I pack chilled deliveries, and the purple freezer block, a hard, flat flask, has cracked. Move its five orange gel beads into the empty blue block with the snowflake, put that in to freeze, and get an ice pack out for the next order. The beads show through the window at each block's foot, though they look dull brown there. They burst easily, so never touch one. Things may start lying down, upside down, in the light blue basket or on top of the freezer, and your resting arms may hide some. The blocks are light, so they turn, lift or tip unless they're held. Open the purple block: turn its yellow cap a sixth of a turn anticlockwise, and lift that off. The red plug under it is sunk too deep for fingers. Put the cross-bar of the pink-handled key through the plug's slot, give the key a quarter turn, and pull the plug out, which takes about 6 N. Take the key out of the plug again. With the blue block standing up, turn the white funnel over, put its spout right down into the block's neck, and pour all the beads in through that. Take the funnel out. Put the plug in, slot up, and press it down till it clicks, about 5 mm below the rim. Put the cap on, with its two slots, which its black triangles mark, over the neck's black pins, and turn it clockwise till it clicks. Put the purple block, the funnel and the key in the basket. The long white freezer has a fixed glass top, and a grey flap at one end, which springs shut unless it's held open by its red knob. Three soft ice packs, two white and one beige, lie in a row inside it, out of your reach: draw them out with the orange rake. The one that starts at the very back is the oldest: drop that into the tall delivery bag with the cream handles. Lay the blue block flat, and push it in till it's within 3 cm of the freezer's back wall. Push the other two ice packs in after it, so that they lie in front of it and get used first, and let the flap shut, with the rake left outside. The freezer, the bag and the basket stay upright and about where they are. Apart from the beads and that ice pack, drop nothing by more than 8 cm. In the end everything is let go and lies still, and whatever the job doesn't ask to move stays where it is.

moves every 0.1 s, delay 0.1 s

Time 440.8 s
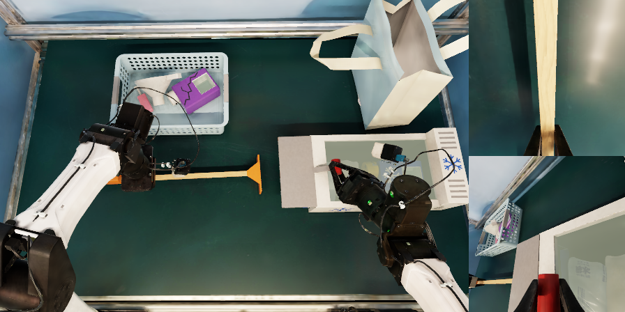C573 R559690303456547577574567501020 L448710299503600497505497400012

R501495502500500496490 L496524505502504490490
R500489503501501491490 L499522505502504492490
R497486503501501484490 L503517505501503494490
R496484502501501478490 L506513504501503495490
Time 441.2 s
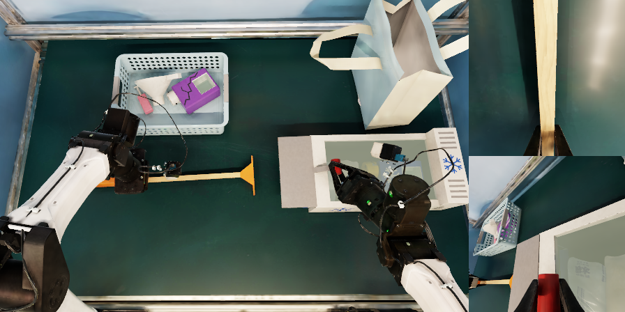C573 R559690303458549577577564501020 L444715299509600498504498400012

R496483502501501475490 L506508503501503496490
R496483502501501475490 L506506503501502496490
R496487502500502474490 L506506502501502496526
R496490502499502474490 L506506502501502496526
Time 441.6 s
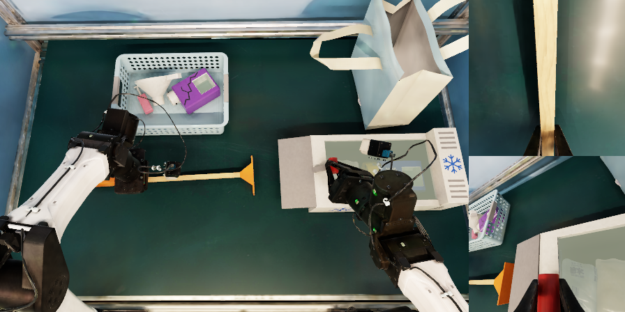C573 R557687303471557577590544502020 L444715299509600499504498400014

R495490501499501474490 L506506502501502496521
R495491501499501474490 L506506501500502496500
R494491501499501473490 L505497501500502496500
R493491501499501473490 L504488501500502497500
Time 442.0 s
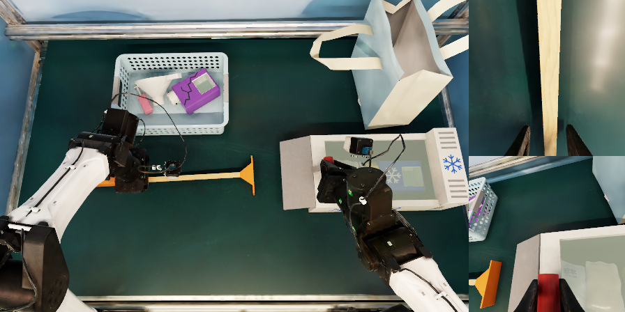C573 R554685303486562577598520502020 L445716300510599500503499400036

R493491501499501472490 L501476501
R492491501500501471490 L499464501
R492492501500501471490 L499452502
R492492501500502471490 L499447500
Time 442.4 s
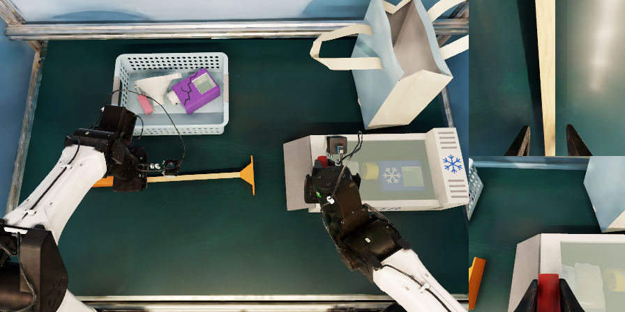C573 R550684303503563577600493502020 L444711300511599499502499400036

R495493501500502479490 L500461497
R496493501500502480490 L500466493497501499500
R496493501500502482490 L499471491496500499500
R495493501500502482490 L499469493497500499500
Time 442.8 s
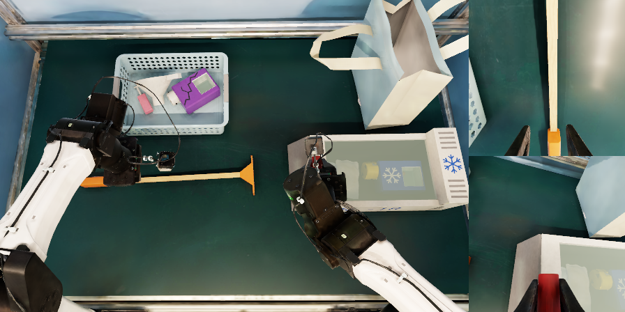C573 R547684303516561577596472502020 L444699301512599501502501400036

R497493501501502485490 L500474496
R496494501501502482490 L500477496
R493494501501502477490 L501480497
R495494501501502480490 L501484498
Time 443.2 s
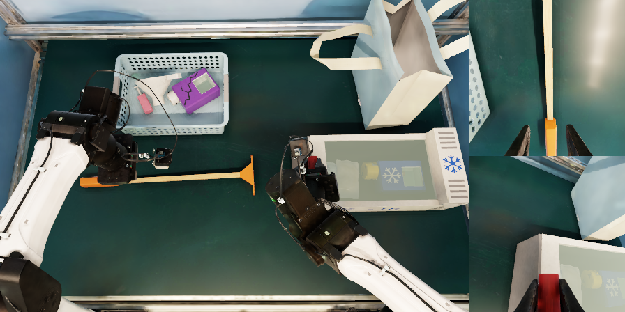C573 R545684303525558577591458501020 L444693300512599499502499400036

R496496501501502481490 L501487499
R498498501501502483490 L501491499
R498500500501502481490 L501492499
R499500500501502483490 L501492501
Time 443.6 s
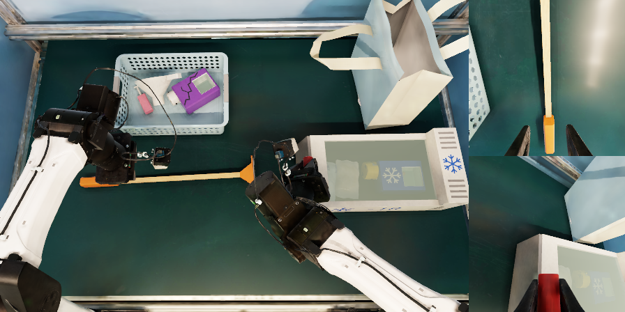C573 R543685303534553578583444501020 L444692300512599498502498400036

R499502501500502485490 L501492501
R498503502500502486490 L501494501
R499503502499501487490 L501497500
R500502502499501491490
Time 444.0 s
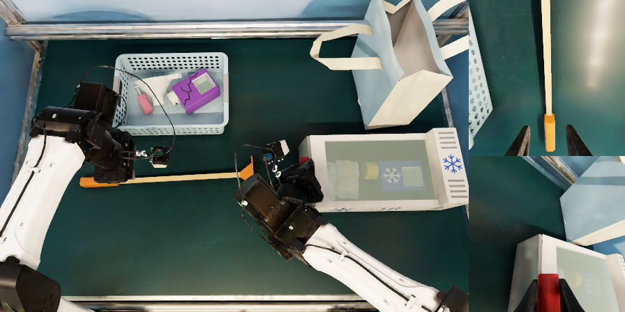C573 R541685303540548578576435501020 L444690300513599499502499400036

R500502501499501494490
R500501501499501495490
R501501501499501495490
R500501501500501495490
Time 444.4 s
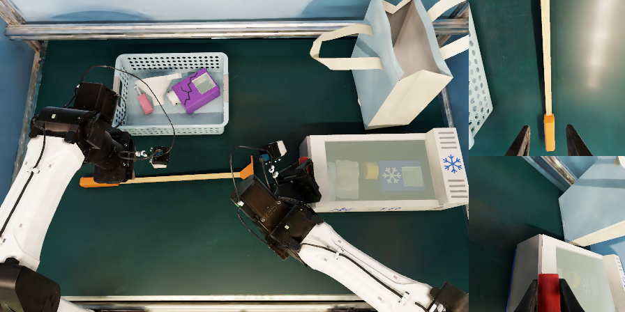C573 R541686303541547578574433501020 L444689300513599499502499400036

R501501501500501496490
hold
R502500501
R502500501
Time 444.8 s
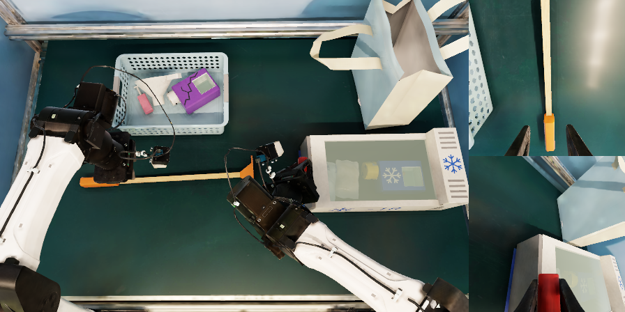C573 R541686303543546578572430501020 L444689300513599499502499400036

R502500501
R502500501500501500526
R502500501500501500526
R502500501500501500522
R497498501
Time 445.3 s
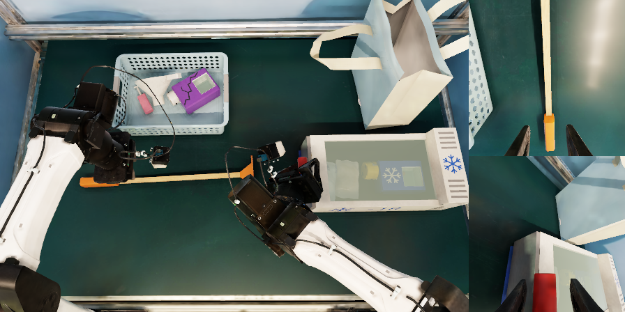C573 R543687303546546576570428501044 L444689300513599499502499400036

R494497501502499503500
R494497501502499504500
R495497502502499504500
R495497502502499503500
R494496497502500504500
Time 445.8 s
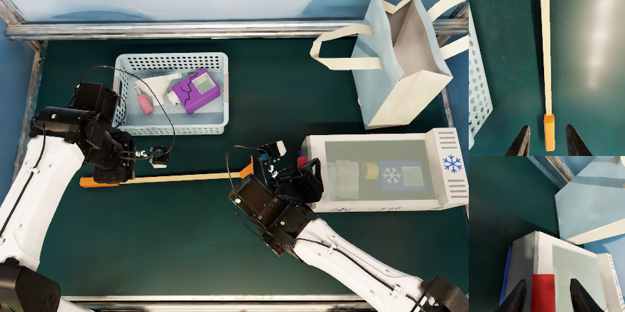C573 R543686303546545576570428501044 L444689300513599499502499400036

R493494492501500503500
R490490485
R489486479
R491481476
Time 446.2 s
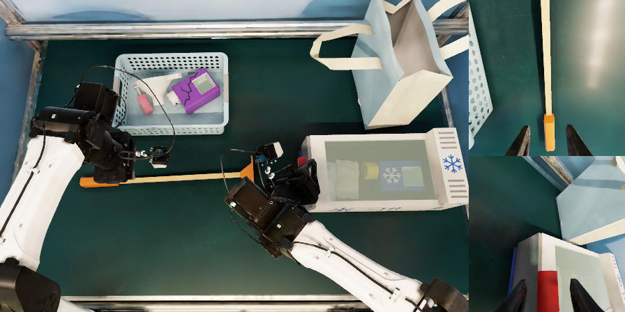C573 R539685301544546577572431500044 L444689300513599499502499400036

R495478476
R499473478
R502470479499502497500
R504472482499501496500
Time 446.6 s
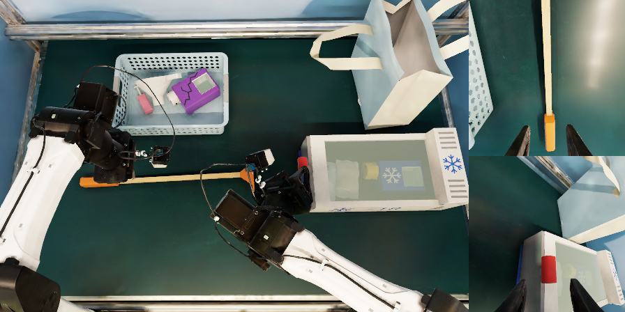C573 R534679296542546578574432500044 L444689300513599499502499400036

R505476485499501496500
R508485488499501496500
R508490492499501496500
R508493494499500496500
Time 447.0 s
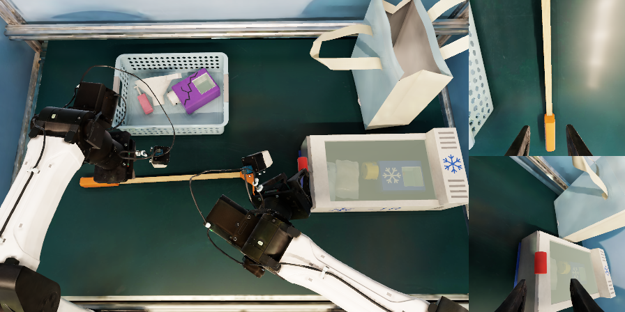C573 R533673293543546577573432500044 L444689300513599499502499400036

R506494495
R505494496
R504494496
R504494496
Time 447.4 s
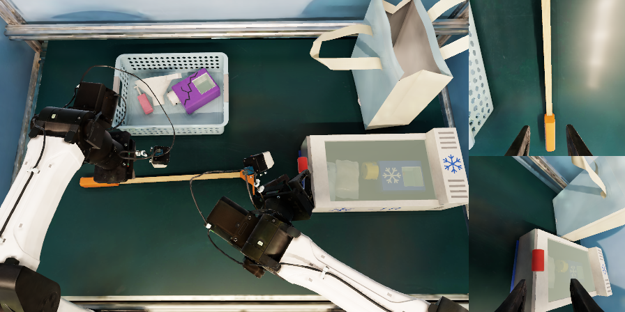C573 R534673293544546577572431500044 L444689300513599499502499400036

R502495497
R502497499
hold
hold
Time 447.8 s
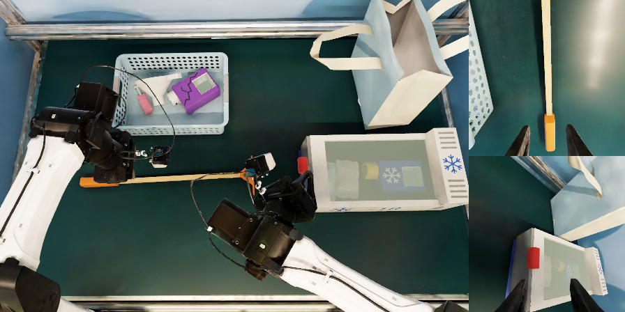C573 R535671292544545577571430501044 L444689300513599499502499400036

hold
hold
hold
hold
